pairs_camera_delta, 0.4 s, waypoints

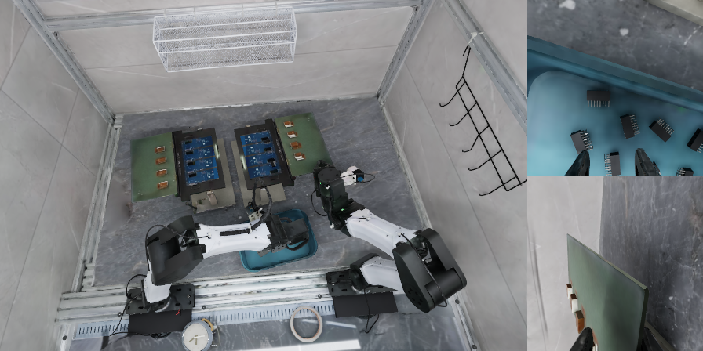R 188 -28 958, -3 -60 80, 17 78 60, 31. L 8 200 945, -9 16 98, 84 -51 16, 33. Camera 973, -1 -47 -88

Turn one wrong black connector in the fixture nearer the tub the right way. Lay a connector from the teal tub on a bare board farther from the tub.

R: position x=+0 y=+3 z=+6 rotation rx=-1.4 ry=-4.6 rz=+6.1 grip=+1 | L: position x=-24 y=+8 z=+5 rotation rx=-0.4 ry=-4.5 rz=+2.9 grip=-1
